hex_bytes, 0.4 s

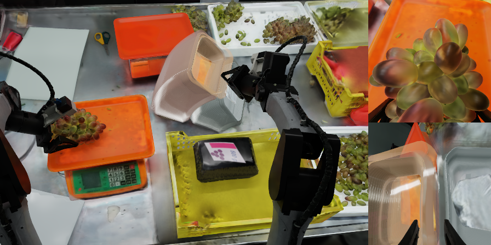R 168 669 598, -51 53 68, 62 77 -13, 35. L -293 738 437, 67 71 24, 36 -2 -93, 93. Camera 878, 4 84 54, 100 -5 0

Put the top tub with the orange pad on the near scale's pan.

8097FA8567F681A7F7FFF81A80182980180F7F10E6
